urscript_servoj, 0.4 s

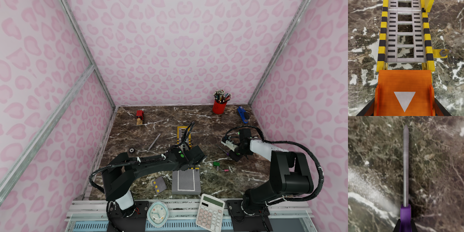R joints -4 89 43 -33 -10 -43, 279 -291 18, 21 16 -96, 64 -76 1, 11. L joints -63 95 65 -40 -26 -57, 230 12 99, 52 -7 -85, -5 -100 5, 65. Camera -122 59 876, 65 1 -76, -1 -100 -2
servoj([-0.0734, 1.5467, 0.7578, -0.5735, -0.1696, -0.7546]) # right
rq_move(223) # right
servoj([-1.1023, 1.6630, 1.1304, -0.6960, -0.4582, -0.9885]) # left
rq_move(74) # left

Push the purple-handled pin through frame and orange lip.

servoj([-0.0680, 1.5424, 0.7570, -0.5914, -0.1566, -0.7527]) # right
rq_move(255) # right
servoj([-1.1045, 1.6691, 1.1332, -0.6684, -0.4857, -1.0006]) # left
rq_move(110) # left
